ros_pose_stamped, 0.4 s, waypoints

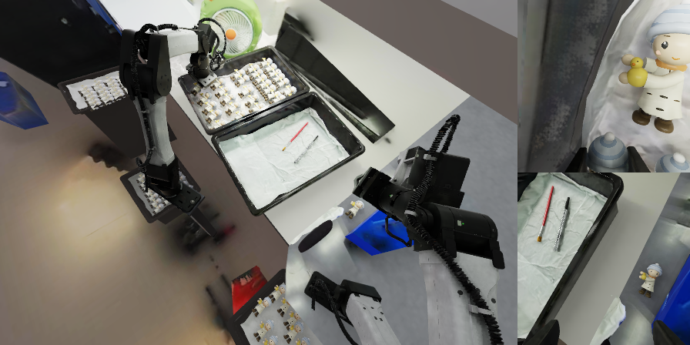R 237 -207 226, 51 30 -81, 10 -95 -29, 70. L 405 495 67, 14 33 -94, -13 -93 -34, 29. Camera -84 -90 721, 38 24 -90, 54 -84 0
right_pose: {position: {x: 0.2368, y: -0.2072, z: 0.2261}, orientation: {x: -0.951, y: -0.010, z: -0.268, w: 0.155}}
right_gripper: {position: 0.0703}
left_pose: {position: {x: 0.4047, y: 0.4955, z: 0.0675}, orientation: {x: -0.981, y: 0.075, z: -0.059, w: 0.170}}
left_gripper: {position: 0.0293}

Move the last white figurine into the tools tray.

right_gripper: {position: 0.0702}
left_pose: {position: {x: 0.4054, y: 0.4947, z: 0.0637}, orientation: {x: -0.981, y: 0.075, z: -0.059, w: 0.169}}
left_gripper: {position: 0.0146}
